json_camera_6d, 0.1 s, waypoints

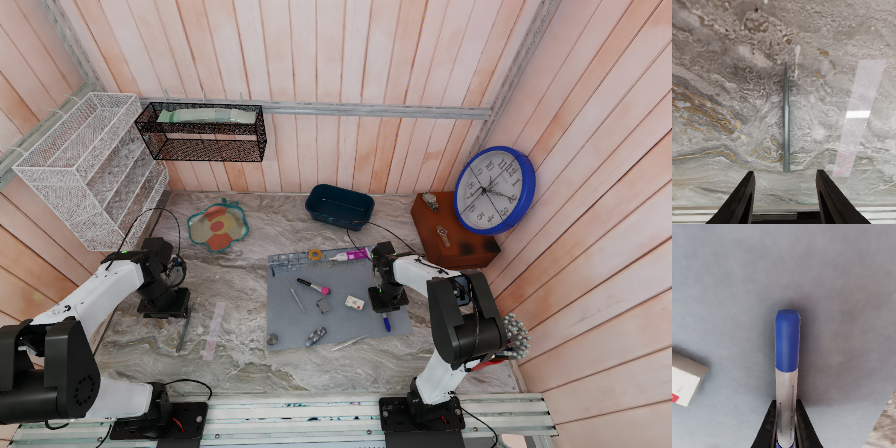R 140 254 889, -4 65 76, 98 -11 15, 12. L -421 239 787, -4 65 76, 100 2 5, 46. Camera 853, 4 -64 -77
{"right": {"position": [0.140, 0.254, 0.889], "rotation": [-0.182, -0.756, 0.629, 0.982, -0.111, 0.150], "gripper": 0.012}, "left": {"position": [-0.421, 0.239, 0.787], "rotation": [-0.018, -0.763, 0.647, 0.999, 0.015, 0.046], "gripper": 0.046}}

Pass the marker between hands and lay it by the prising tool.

{"right": {"position": [0.130, 0.220, 0.848], "rotation": [-0.176, -0.749, 0.639, 0.983, -0.104, 0.149], "gripper": 0.000}, "left": {"position": [-0.407, 0.217, 0.771], "rotation": [-0.119, -0.852, 0.510, 0.985, -0.168, -0.049], "gripper": 0.046}}
